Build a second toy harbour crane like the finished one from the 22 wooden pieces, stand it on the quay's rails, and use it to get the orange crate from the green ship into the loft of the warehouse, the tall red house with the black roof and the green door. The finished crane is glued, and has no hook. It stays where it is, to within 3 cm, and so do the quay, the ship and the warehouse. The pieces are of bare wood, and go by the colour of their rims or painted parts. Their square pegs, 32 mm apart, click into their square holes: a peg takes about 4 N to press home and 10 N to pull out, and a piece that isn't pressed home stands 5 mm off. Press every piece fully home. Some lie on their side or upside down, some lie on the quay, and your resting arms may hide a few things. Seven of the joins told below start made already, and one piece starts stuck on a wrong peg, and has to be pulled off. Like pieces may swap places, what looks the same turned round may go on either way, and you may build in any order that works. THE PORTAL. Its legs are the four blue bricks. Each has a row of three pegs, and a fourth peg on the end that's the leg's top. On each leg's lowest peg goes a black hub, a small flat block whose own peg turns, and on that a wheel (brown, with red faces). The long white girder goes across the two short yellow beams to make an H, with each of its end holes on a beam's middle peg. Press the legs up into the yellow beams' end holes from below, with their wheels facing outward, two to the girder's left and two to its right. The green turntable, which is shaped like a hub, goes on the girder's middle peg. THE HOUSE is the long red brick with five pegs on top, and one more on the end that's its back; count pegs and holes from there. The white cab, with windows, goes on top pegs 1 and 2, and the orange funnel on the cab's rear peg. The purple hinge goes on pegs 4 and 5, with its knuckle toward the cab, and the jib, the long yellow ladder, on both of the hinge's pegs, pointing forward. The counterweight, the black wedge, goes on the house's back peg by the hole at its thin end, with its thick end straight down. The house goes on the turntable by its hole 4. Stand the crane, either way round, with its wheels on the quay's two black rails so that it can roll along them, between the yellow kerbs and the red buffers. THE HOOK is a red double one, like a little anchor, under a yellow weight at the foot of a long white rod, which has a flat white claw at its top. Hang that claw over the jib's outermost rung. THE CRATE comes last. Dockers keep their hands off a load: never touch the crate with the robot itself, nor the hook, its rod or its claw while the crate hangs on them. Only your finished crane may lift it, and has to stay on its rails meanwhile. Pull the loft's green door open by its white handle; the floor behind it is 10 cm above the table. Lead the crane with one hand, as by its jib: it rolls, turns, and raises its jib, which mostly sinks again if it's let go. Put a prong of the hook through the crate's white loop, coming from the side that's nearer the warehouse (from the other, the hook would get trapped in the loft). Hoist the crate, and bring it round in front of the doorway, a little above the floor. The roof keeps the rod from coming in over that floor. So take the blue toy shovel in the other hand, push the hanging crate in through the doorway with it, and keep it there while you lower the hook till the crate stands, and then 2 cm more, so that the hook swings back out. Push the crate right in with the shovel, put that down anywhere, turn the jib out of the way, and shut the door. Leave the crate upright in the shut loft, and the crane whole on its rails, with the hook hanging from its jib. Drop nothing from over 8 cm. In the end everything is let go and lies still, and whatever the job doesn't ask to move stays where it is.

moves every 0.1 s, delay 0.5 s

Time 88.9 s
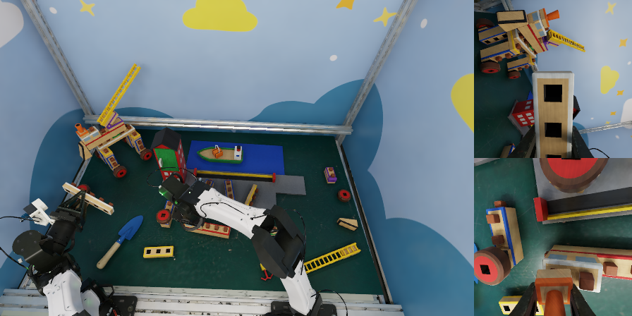C551 R467708344482595524596522484030 L391674348516496599524403492031

R510509492483499487490
R512514491485499488490
R513519490488499490490
R514524490490498490490
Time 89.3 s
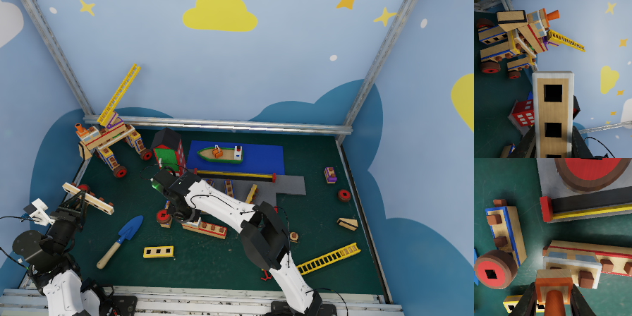C551 R464707346489598515597514483030 L391674348516496599524403492031

R514528490490498490490
R515534489492498489490
R516539487493498487490
R518539487492498489490
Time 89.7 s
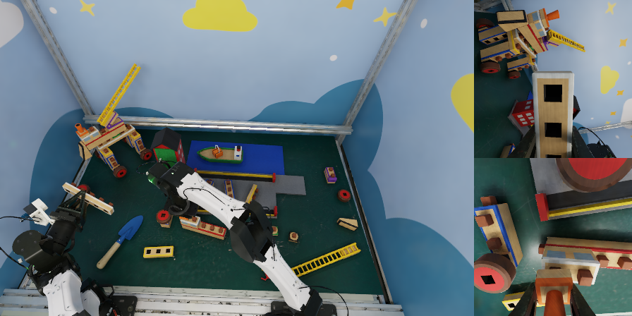C551 R463707346495600505598506481031 L391674348516496599524403492031

R521539488490499491490
R520539490487499490490
R517539491484498489490
R513529492486498488490
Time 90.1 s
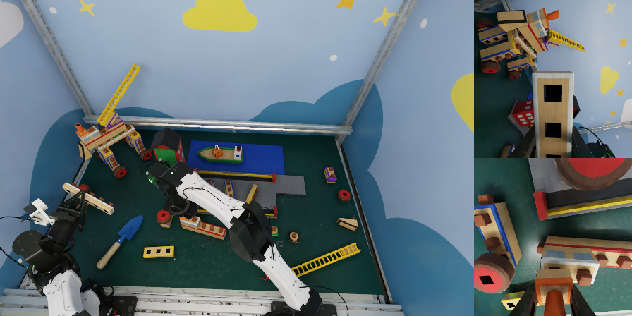C551 R464707346496600504598505481031 L391674348516496599524403492031

R511520492489498487490
R511513493492497489490
R510507493494497491490
R510506493500498494490
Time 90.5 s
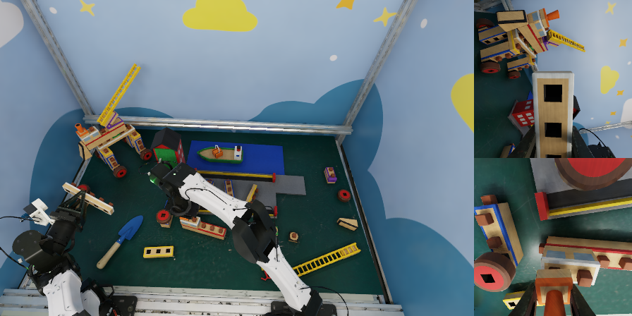C551 R464707346493600505598508480030 L391674348516496599524403492031

R510505493505498495490
R511505495502498496490
R510505496498499496490
R510505497496499495490
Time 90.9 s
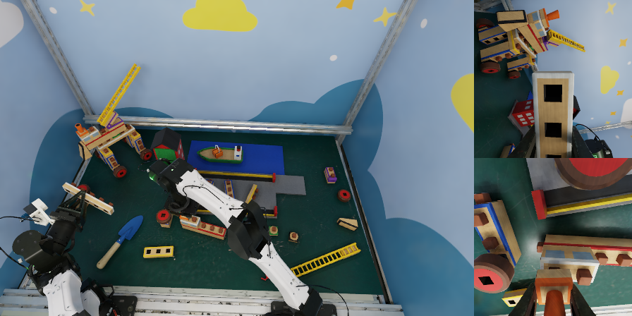C551 R464707346497600499598503480031 L391674348516496599524403492031

R509505495495499495490
R509505496495499496490
R507506496496499496490
R506506497496499497490
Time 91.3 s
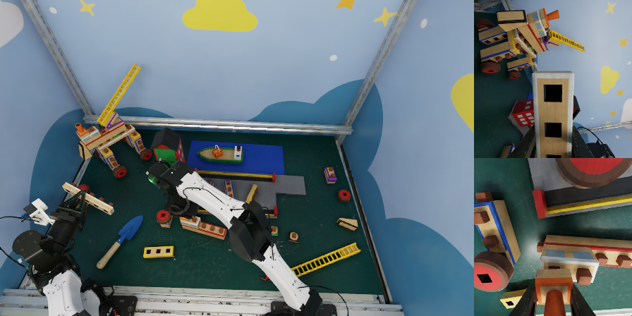C551 R464707345496600503598504481030 L391674348516496599524403492031

R506506498496499497490
R506507498496499497490
R506507498496499497490
R505507498497499497490
